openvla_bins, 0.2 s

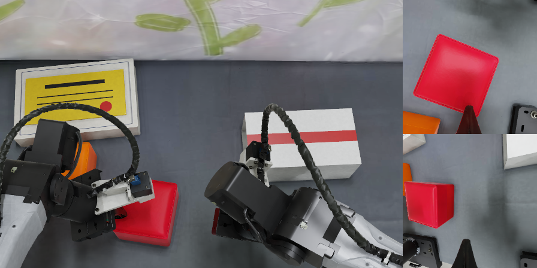R 45 131 825, -31 8 95, 93 22 29, 0. L -137 135 857, 48 30 82, 21 87 -44, 0. Camera 954, 0 -39 -92

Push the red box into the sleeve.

107 126 137 124 127 127 0 125 123 125 118 118 103 0
